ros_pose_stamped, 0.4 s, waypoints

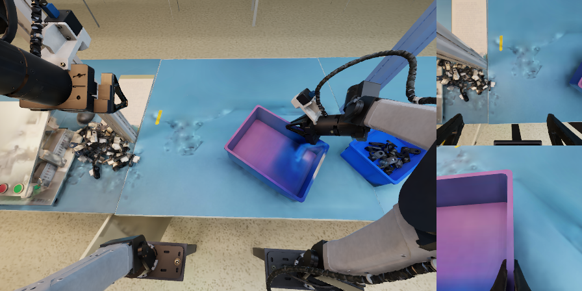R 391 -199 91, 40 66 -64, 81 -57 -8, 7. L 276 251 320, 48 0 -88, -1 -100 -1, 93. Camera 55 3 566, 48 5 -88, 5 -100 -3
right_pose: {position: {x: 0.3910, y: -0.1993, z: 0.0908}, orientation: {x: -0.811, y: -0.402, z: -0.360, w: 0.226}}
right_gripper: {position: 0.0071}
left_pose: {position: {x: 0.2760, y: 0.2513, z: 0.3196}, orientation: {x: -0.969, y: 0.004, z: -0.248, w: 0.003}}
left_gripper: {position: 0.0932}

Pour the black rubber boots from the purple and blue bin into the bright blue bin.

right_pose: {position: {x: 0.3954, y: -0.2008, z: 0.0774}, orientation: {x: -0.826, y: -0.389, z: -0.345, w: 0.215}}
right_gripper: {position: 0.0000}
left_pose: {position: {x: 0.2760, y: 0.2513, z: 0.3196}, orientation: {x: -0.969, y: 0.003, z: -0.248, w: 0.003}}
